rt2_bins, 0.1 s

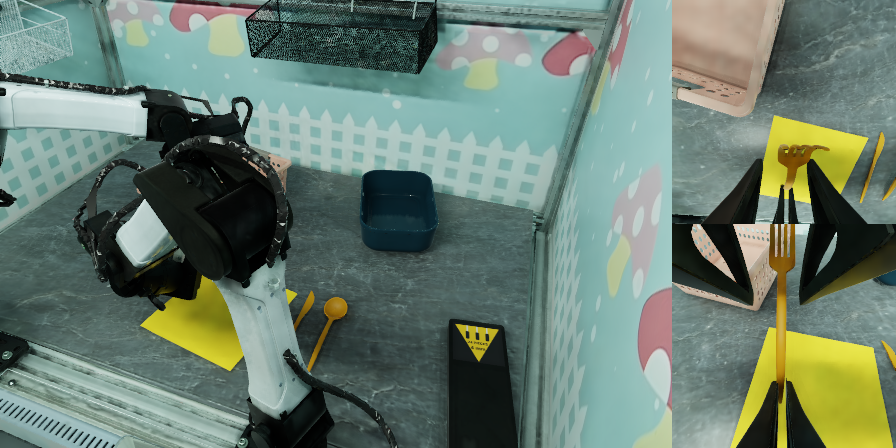R 227 5 68, 77 7 -63, 8 -100 -1, 6. L 311 15 110, 21 2 -98, 9 -100 0, 46. Camera -298 -460 656, 76 28 -59, 35 -94 0

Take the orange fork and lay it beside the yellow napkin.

0 127 128 127 128 129 130 255 128 127 128 128 128 128 126
